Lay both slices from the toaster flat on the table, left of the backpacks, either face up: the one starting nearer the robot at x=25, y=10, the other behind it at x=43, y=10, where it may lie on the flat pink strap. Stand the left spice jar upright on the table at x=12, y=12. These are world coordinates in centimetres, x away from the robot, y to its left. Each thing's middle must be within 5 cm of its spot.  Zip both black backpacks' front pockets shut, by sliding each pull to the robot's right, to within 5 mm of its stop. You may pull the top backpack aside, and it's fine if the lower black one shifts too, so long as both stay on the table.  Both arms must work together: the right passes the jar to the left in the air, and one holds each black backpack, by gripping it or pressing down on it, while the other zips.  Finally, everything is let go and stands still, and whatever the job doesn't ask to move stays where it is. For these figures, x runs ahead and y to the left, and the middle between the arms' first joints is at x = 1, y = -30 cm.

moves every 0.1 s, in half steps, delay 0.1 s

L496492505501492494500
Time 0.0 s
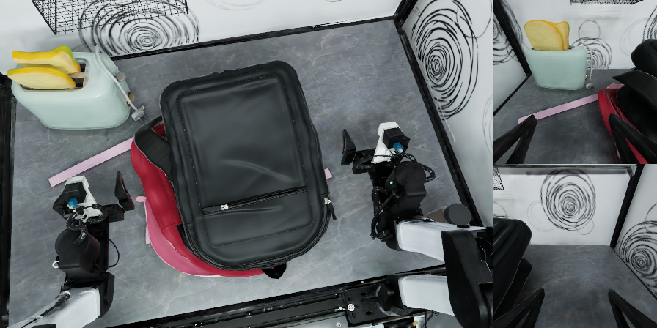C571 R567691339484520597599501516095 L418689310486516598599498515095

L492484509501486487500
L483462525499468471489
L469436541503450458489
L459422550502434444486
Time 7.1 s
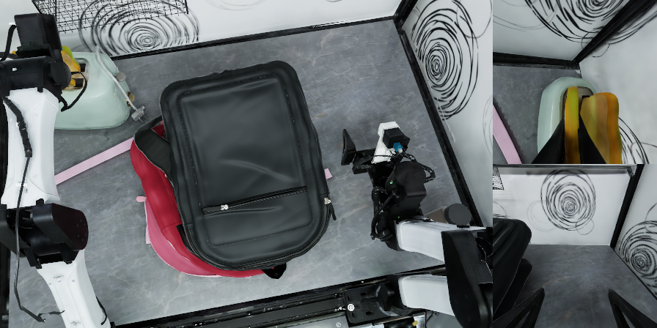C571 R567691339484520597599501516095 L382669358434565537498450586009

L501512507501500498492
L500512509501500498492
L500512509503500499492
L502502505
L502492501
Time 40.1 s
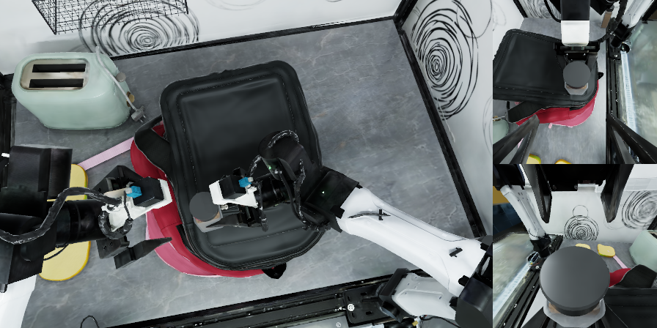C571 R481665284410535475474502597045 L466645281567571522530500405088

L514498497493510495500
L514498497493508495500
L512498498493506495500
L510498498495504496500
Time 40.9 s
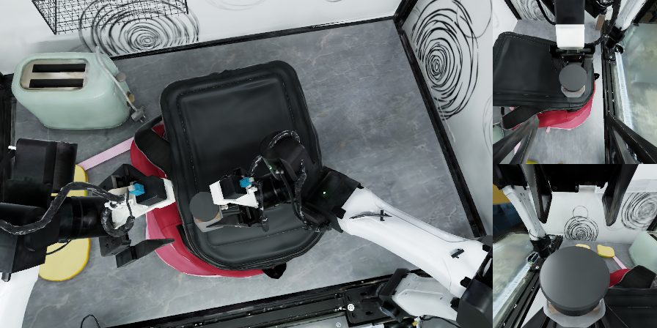C571 R481665284410535475474502597045 L467644281570570517526497404088

R502508501
R501506498
R501506498
R501506498
R503504499
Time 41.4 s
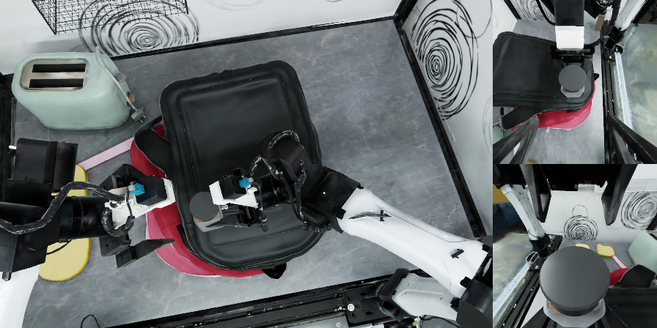C571 R481665284410535476474502597045 L468644281570570517526497404088

R500504500
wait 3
L509506504
L517512505
L538528512502500501495
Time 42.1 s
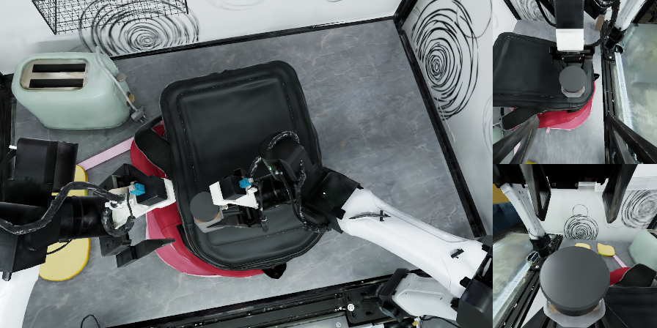C571 R481666284410536475475502597045 L468644281570569517526497403088

L554544517499498502495
L560548522499494502493
L560538528503492503500
L547524533504488502491
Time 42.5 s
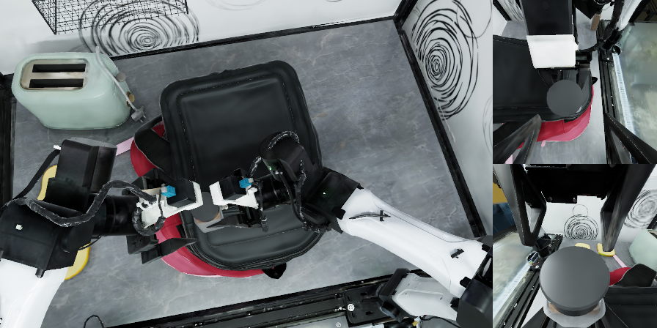C571 R481666284410536475475502597045 L478650281571570512521495402081

L537518531504488502493
L519518528501488503460
L506518520498490504460
L499518513498492504477
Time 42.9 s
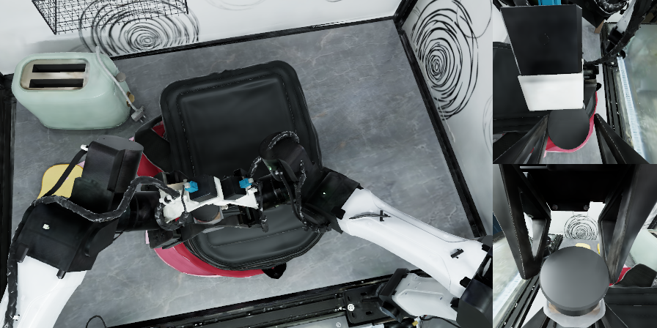C571 R481666284410535475474502597045 L484650284571569516524498403052

L500516504497494501486
R500498504 L500516504497494501486
R500498504 L500516504497494501486
R498496504 L500514504
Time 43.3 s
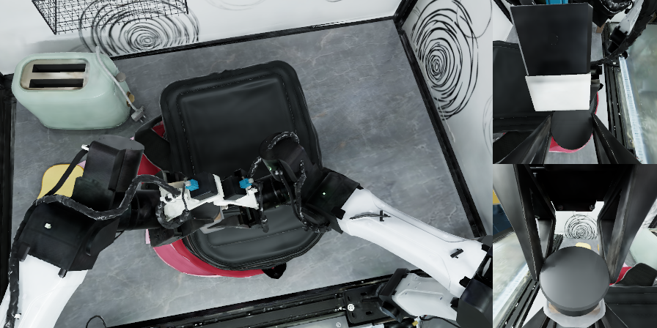C571 R481666284410536475474503597045 L484651285570569517525498403048

R497494501 L498510504
R496492500 L497510501
R496492500 L497508501
R496492500 L497508501
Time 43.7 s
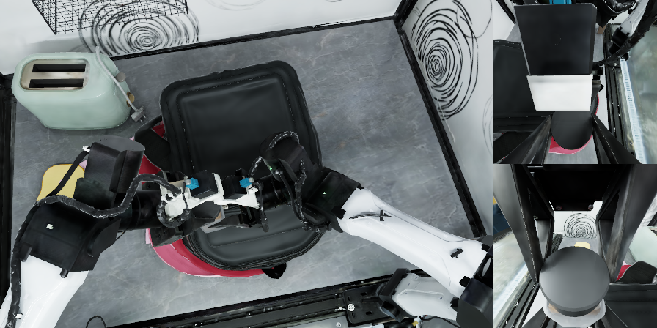C571 R482667284410537476475504597045 L484651285571569518526498404048

R496492500 L497508501
R496492498 L498508499
R496490498 L498506499
R496490498 L498506499
R496492498 L498506499
R496490498 L498506499
R496490498 L498506499
R496492498 L499506497
R496492498 L499506497
R496492498 L499504497
R496490498 L499504497
R498490499 L501504498
R498490499 L501504498
R498490499 L499504497
R498490499501498503535 L498504499
R498490499501498503535 L499504497
